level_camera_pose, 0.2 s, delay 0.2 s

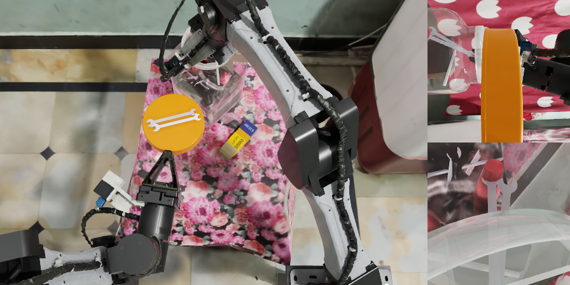R -13 700 451, -14 93 33, -61 -34 71, 14. L -89 662 191, 15 -3 99, 1 -100 -3, 19. Camera 919, -1 95 32, 100 1 0
R497675363486593533439466571014 L478665298515497599501400497019

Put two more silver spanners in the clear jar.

R496679363488594532438468572028 L478665298515497599501400497000
